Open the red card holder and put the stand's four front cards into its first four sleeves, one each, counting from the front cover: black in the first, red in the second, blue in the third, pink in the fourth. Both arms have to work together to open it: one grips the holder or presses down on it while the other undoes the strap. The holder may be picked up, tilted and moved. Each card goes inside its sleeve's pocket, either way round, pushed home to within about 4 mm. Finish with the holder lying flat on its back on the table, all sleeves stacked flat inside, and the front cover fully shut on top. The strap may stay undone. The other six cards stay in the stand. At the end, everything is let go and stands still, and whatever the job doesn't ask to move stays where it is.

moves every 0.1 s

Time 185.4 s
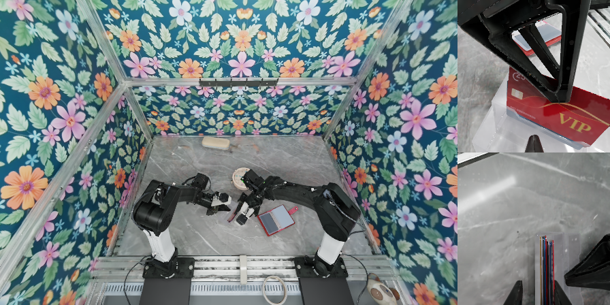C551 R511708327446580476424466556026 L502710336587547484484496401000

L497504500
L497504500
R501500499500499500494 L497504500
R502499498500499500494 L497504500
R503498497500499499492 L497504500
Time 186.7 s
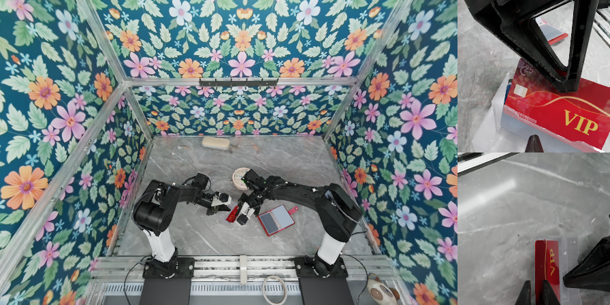C551 R512707326445579474424466556012 L502710336587547484484496401000

R502497501 L497504500
R502497501 L497504500
R502498502 L497504500
R501498503 L497504500
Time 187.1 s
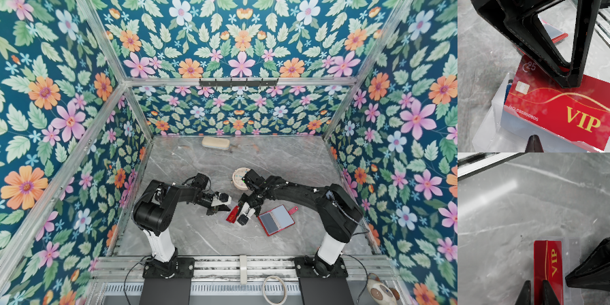C551 R512706326445579473424467556012 L502710336587547484484496401000

R499499504 L497504500
R499499504 L497504500
R498499504 L497504500
R498499505 L497504500
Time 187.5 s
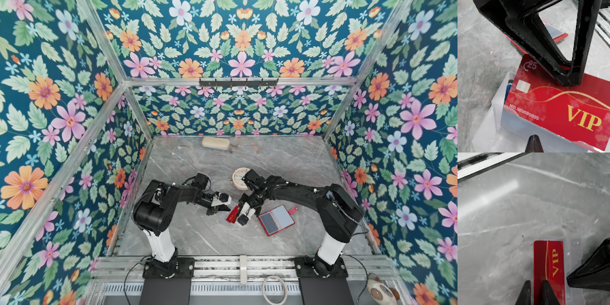C551 R513706325446580473424467556012 L502710336587547484484496401000

R498499505 L497504500
R498499505 L497504500
R498499504 L497504500
R498500504 L497504500
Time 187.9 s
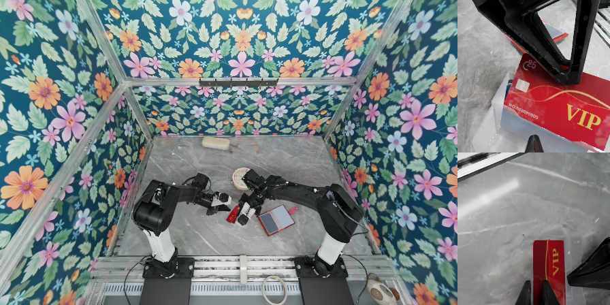C551 R513706326447580473424468556012 L502710336587547484484496401000

R498500503 L497504500
R497499503 L497504500
R496499504 L497504500
R495498504501500501488 L497504500
R493496504500500501488 L497504500
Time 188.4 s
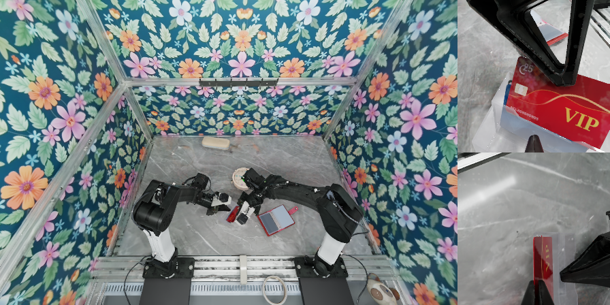C551 R511705328445580477424464555003 L502710336587547484484496401000

R495499501500500501500 L497504500
R500504496498500501500 L497504500
R500504496499500502500 L497504500
R500503497499500503500 L497504500
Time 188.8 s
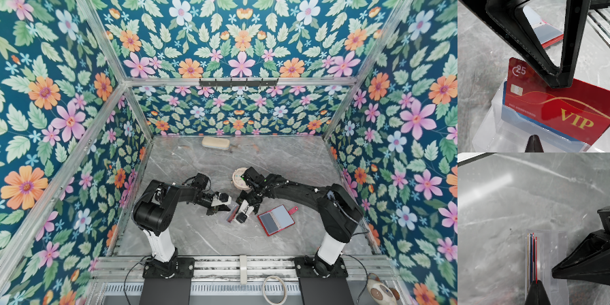C551 R511705329445580478425463554001 L502710336587547484484496401000

R498502496501500506500 L497504500
R498500497503499509500 L497504500
R498498495503499509500 L497504500
R498495495502499509500 L497504500
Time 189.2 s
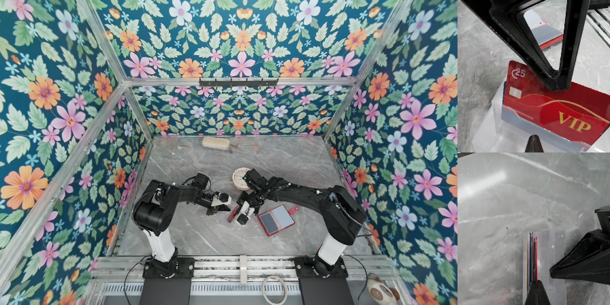C551 R511705329441579482427457553001 L502710336587547484484496401000

R499493495501499507500 L497504500
R499490494500499506500 L497504500
R501485493499499505500 L498497500
R502480492498499505500 L499490500
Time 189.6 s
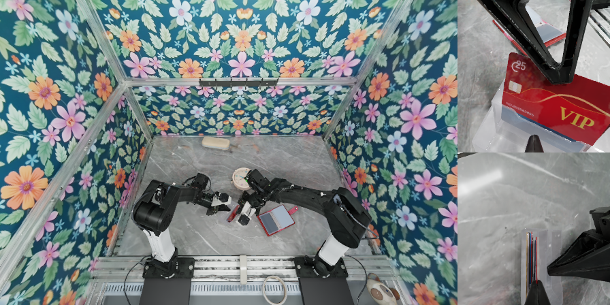C551 R511703329439578484428454552001 L502710336586547484484496401000

R504475491498499504500 L498485500
R504471490497499504500 L498480501
R503467491498498504500 L498475501
R501463493498498505500 L500470501
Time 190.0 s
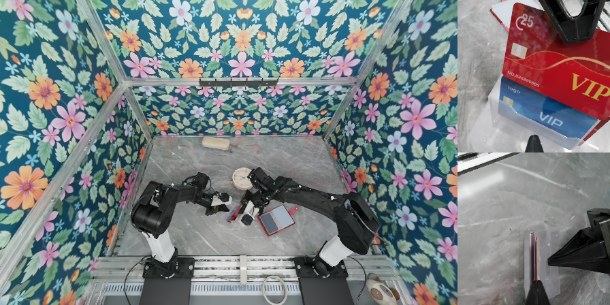C551 R514697327439578484428455552000 L500710335583554483485492401000

R499471495498498505500 L499467502502501495500
R498481495498498505500 L500465504503501493500
R497490494497498504500 L500465505504501491500
R495492495498498505500 L500465506505501490500
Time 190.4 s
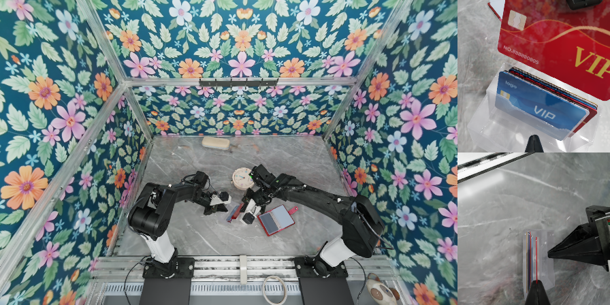C551 R515693326440578484428455553000 L498708335581556482487488402000

R494491496498498505500 L500465506506502490500
R494491497499498505500 L501464507507502490500
R494491497499498505500 L503465507507502489500
R494492498499499505500 L504467505507502489500
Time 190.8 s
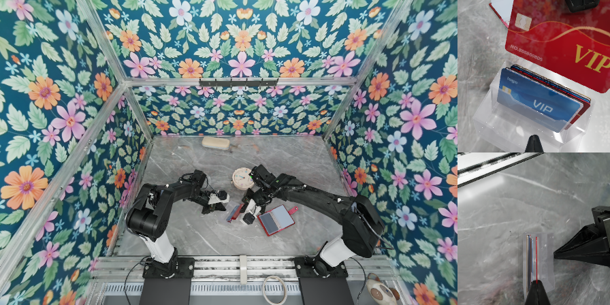C551 R515692326439577482428455553000 L497706335581556482487488402000

R495493500500499504500 L506469505506502489500
R496495501 L507470506506502489500
R497497502 L507470507507502489500
R498499502 L507470507507501489500
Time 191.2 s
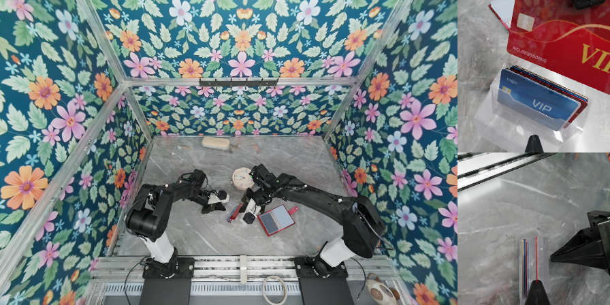C551 R514691325437575481429453552000 L496705335581556482486490402000

L507473505506501489500
L507479502503501490500
L506486500500502492500
L505492500499501494500
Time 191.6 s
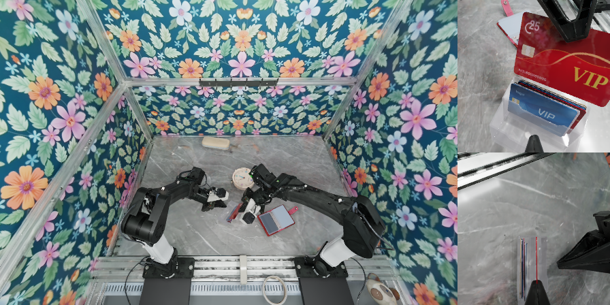C551 R513691326436575482429452552000 L497699336584552484485495401000

L503496500499501496500
L502500498
L500502499
L500503499
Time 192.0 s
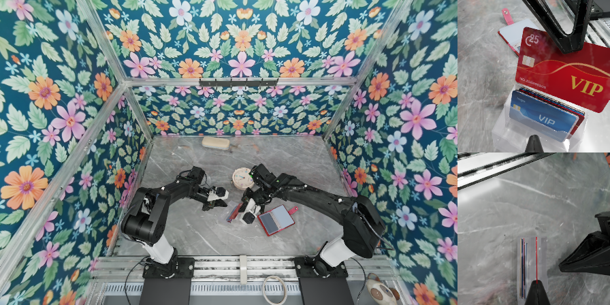C551 R513691326436575482429452552000 L498698336586549484484495401000

L500503500
L499504500
L499504500
L500503500
L500502500
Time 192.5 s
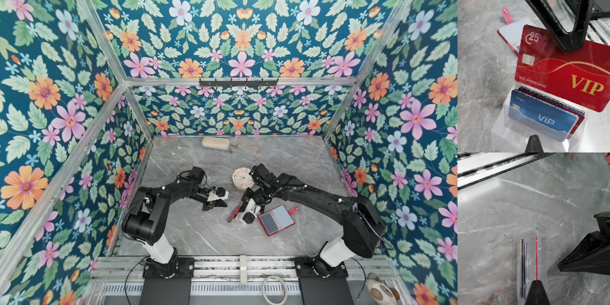C551 R513691326436575482429452552000 L498698336586549483484495401000

hold
hold
R505502502504500505500
R509503503508500511500
R512505504511500516500 L498496502500503502517
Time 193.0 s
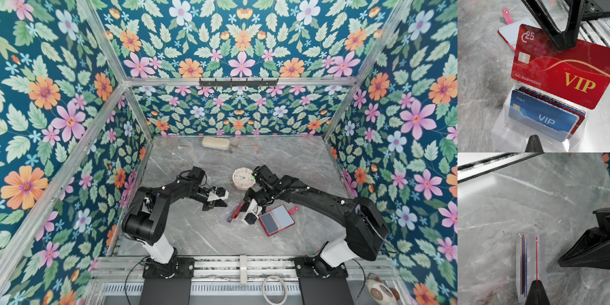C551 R516692326433573486432447551000 L498698336586549483484495401002

R511503504512498519500 L496491504501506503517
R506499505514497521500 L495486505501508505530
R505498506515496522500 L494485503501510506517
R505497505515496523500 L495490498500510507526
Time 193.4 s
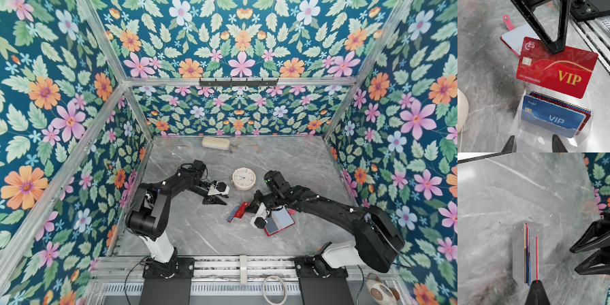C551 R520696328422562494442431544000 L499693341584550479477499403036

R505496506516496523500 L496494496499511508518
R505495505516496523500 L501498494498511509521
R505493505517496524500 L506499495499512509512
R505492505518495524500 L513502494499513509518
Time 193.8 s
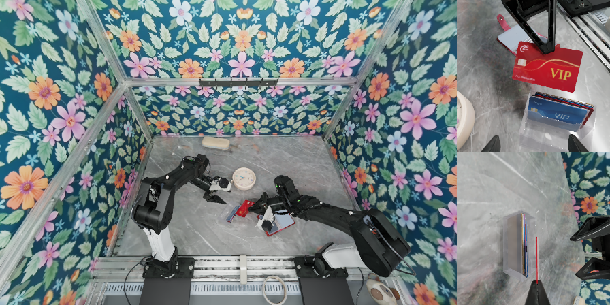C551 R524698330411546500457417535000 L500691343579554473467500405063

R506491505519495524500 L518504493499513509513
R505491504518495523500 L519506494499512509518
R505493502516496520500 L516507495499510508512
R504492501513496518500 L512506496499509508507
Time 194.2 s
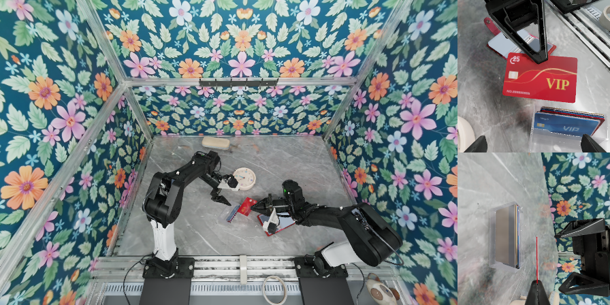C551 R526700332404529504473406523000 L508692343573558464457499410083

R502489500511497513500 L505505495499506507500
R502490500509497511500 L503504494499505506512
R503492498508498510500 L502504494499505506512
R505499498505498509500 L505503495499505506507
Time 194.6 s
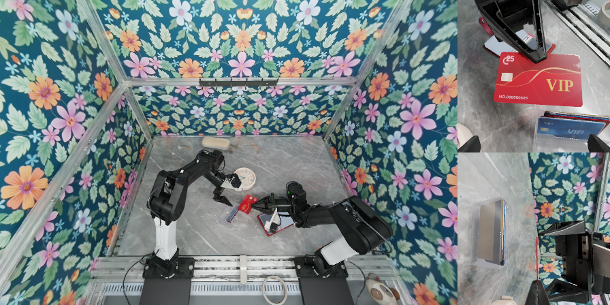C551 R526698334402518505483402513000 L510692343570560462453499412094

R505501497504498508500 L506504495499505506500
R505498498505499508500 L505504494499505506500
R505497497505499508500 L504504495499505506500
R504498496504499506500 L502504495499504505500
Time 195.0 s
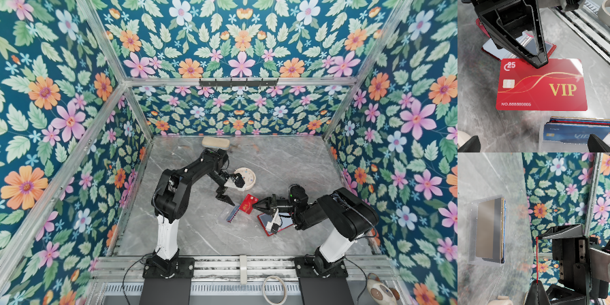C551 R527699334401511505489401510000 L513693344568561460450499414094

R503497496502499504500 L499503494499503505500
R502497496 L497503493498502505500
R502500496 L497503494499502504500
R502502496 L497502494499502504500
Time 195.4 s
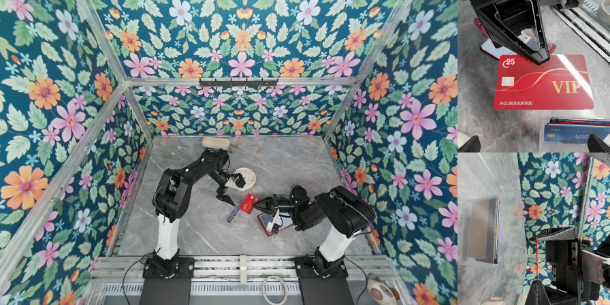C551 R527697334400508504492401506000 L513693344567562459449498414094

R502504497 L497502494499502504500
R501504499 L498502495499502504500
R501503500 L498502497
L499501498
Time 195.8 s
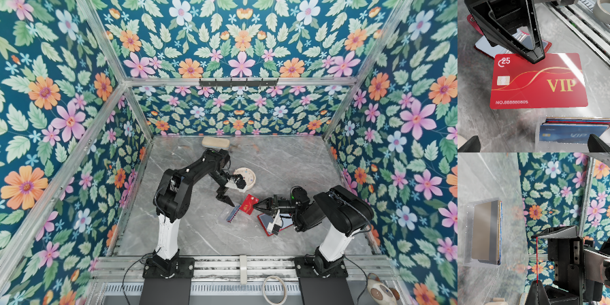C551 R527698333400508504492401508000 L513693342564564457447496415094

hold
hold
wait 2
L503499498500499499500
L505498496501498500500
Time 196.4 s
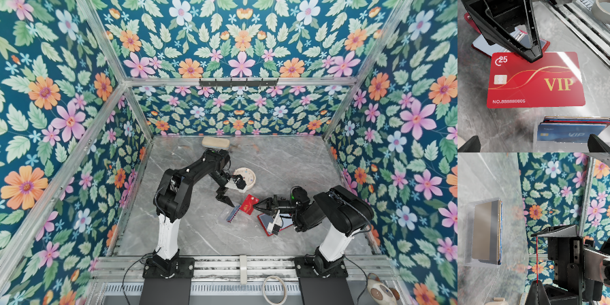C551 R527698333400508504492401508000 L513693342564564457447495415094

L505498497
L505497496
L504495496502497500500
L503495496502497500500
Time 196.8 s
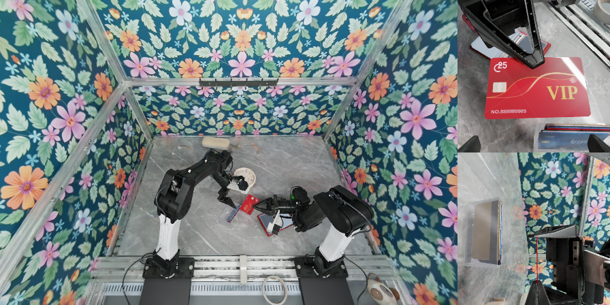C551 R527698333400508504492401508000 L515695341563564457448494415094

L503493495502497500500
L505489496503497499500
L504488497504497499500
L502489498503497499500
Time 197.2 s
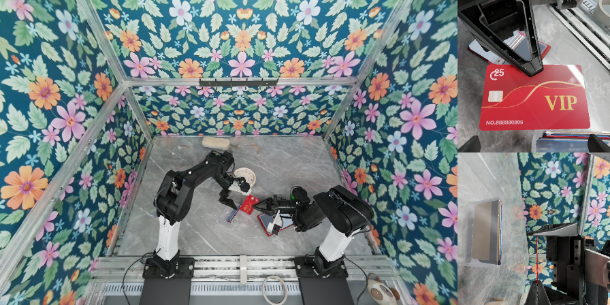C551 R527698333400508504492401508000 L516694339563565457448494415094

L500491499503498498500
L499492500503498498500
L499493500502498499500
L499492500503498499500
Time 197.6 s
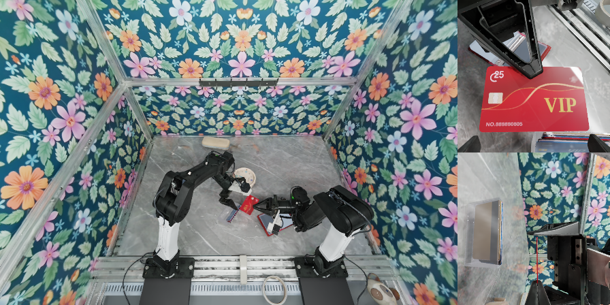C551 R527698333400508504492401508000 L516694339563565458449495414094

L500492501502499499500
L500495500
hold
hold
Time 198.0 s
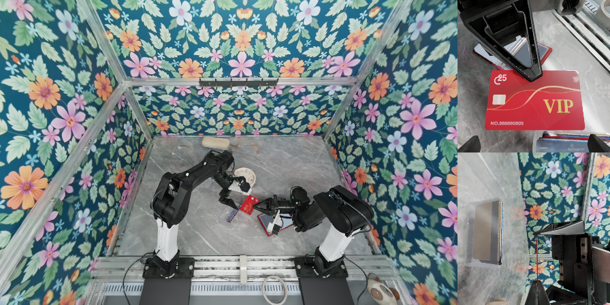C551 R527698333400508504492401509000 L516692339564565460450496414094

hold
L502500499
L504500498
L505500497
L507500495
L507500495
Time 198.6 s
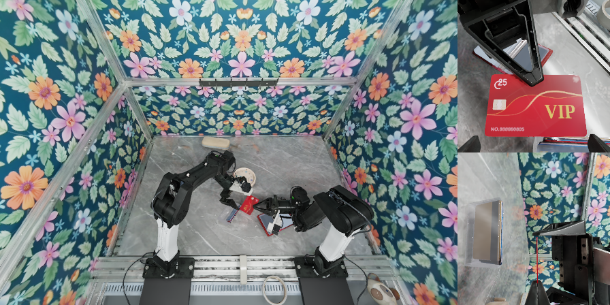C551 R527698333400508504492401508000 L518692338564565460450496414094

L507500495
L506499496
L506498496
L505498497
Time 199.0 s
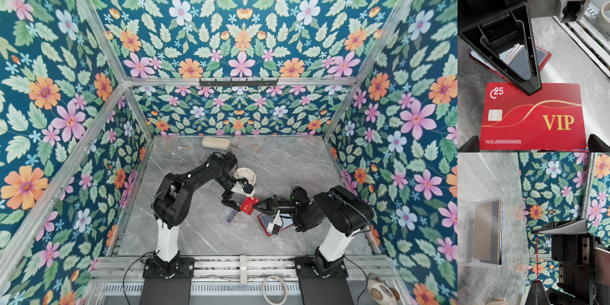C551 R527698333400508504492401508000 L519693337564565459450495414094

L503498498
L502499499
L501499499
hold
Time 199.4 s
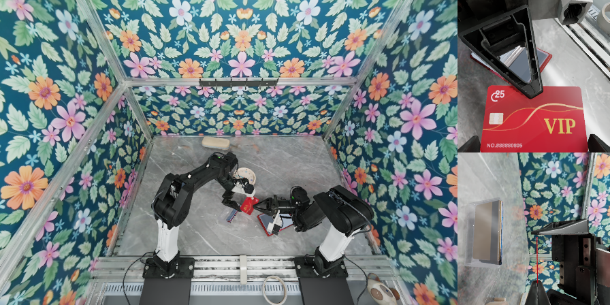C551 R527698333400508504492401508000 L520692337564565459450495413094

L501499498
L500499498
hold
hold
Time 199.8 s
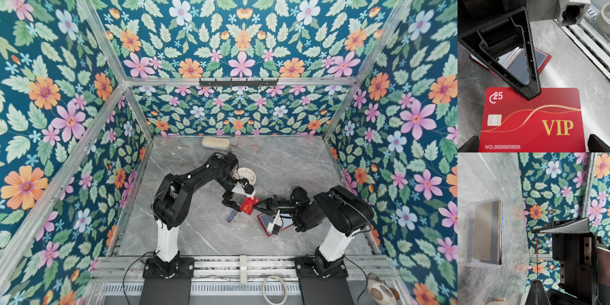C551 R527698333400508504492401508000 L520692336564565459450495414094

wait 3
L501500500
hold
hold
L502500501
L501500501500499500470
L501500501500499500470
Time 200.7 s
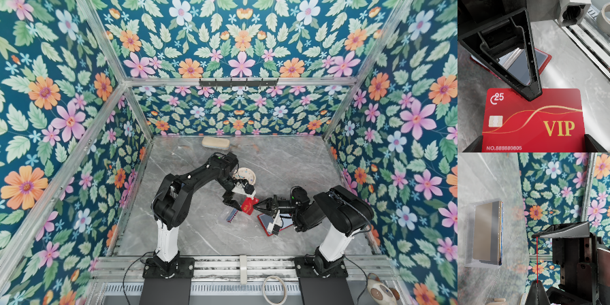C551 R527698333400508504492401508000 L520692336564565460450496414085

L501500501500500500480
L501500501500500500480
L501500501500500500480
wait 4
R500500500500500500514
R500500500500500500509
R500500500500500500506
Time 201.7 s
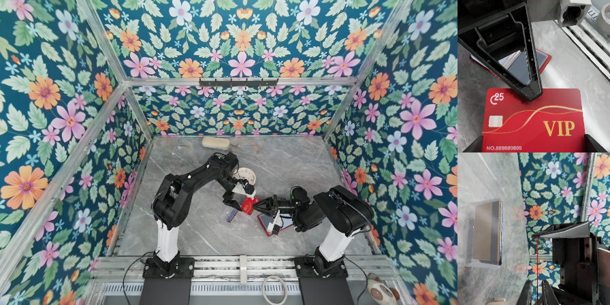C551 R527698333400508504492401508010 L520692336564565459450495414084

hold
hold
hold
hold
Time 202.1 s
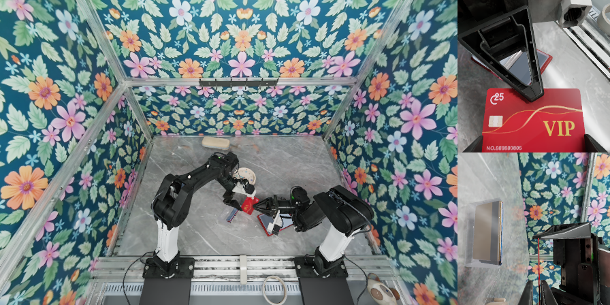C551 R527698333400508504492401508009 L520692337564565460450496413084

R500500500500500500508
R500500500500500500508
R500500500500500500505
hold
